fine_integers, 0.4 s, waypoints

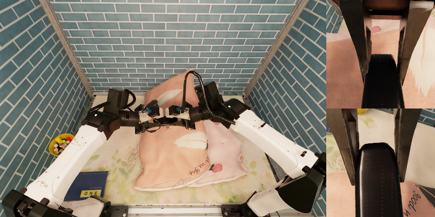R 298 18 301, 16 81 -57, 94 5 33, 33. L 289 72 310, 25 -85 -47, -93 -8 -35, 33. Camera -57 59 801, 64 -1 -77, -1 -100 1
29810,1795,30076,-15325,-19216,-11430,3252,28917,7154,31043,15731,-17744,12970,3260

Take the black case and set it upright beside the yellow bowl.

29802,1698,30292,-15389,-19165,-11538,7004,28810,7135,31172,15673,-17738,12981,0
